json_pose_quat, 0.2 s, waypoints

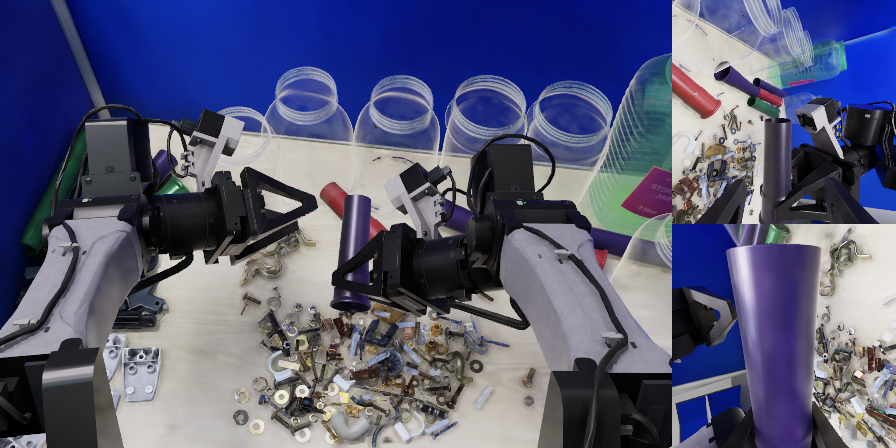R 262 15 147, 4 83 -56, 18 -55 -81, 32. L 307 82 192, 42 -86 -30, -13 -39 91, 57. Camera -86 -17 811, 53 8 -85, 14 -99 0
{"right": {"position": [0.262, 0.015, 0.147], "rotation": [0.468, -0.879, -0.070, -0.058], "gripper": 0.032}, "left": {"position": [0.307, 0.082, 0.192], "rotation": [0.551, 0.804, 0.064, 0.215], "gripper": 0.057}}

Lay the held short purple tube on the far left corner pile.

{"right": {"position": [0.267, 0.025, 0.166], "rotation": [0.497, -0.861, -0.086, -0.066], "gripper": 0.000}, "left": {"rotation": [0.551, 0.804, 0.063, 0.215], "gripper": 0.056}}
